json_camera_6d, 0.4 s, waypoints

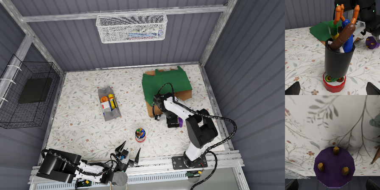R 214 160 939, 49 49 72, 8 -85 52, 88. L -57 283 824, 43 -72 55, 90 36 -24, 88. Camera 962, -1 -51 -86
{"right": {"position": [0.214, 0.160, 0.939], "rotation": [-0.868, 0.195, 0.456, 0.081, -0.852, 0.518], "gripper": 0.088}, "left": {"position": [-0.057, 0.283, 0.824], "rotation": [0.027, -0.597, -0.802, 0.903, 0.359, -0.237], "gripper": 0.088}}

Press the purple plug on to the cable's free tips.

{"right": {"position": [0.222, 0.159, 0.941], "rotation": [-0.855, 0.206, 0.475, 0.074, -0.860, 0.505], "gripper": 0.088}, "left": {"position": [-0.053, 0.285, 0.825], "rotation": [0.036, -0.597, -0.802, 0.899, 0.370, -0.234], "gripper": 0.088}}
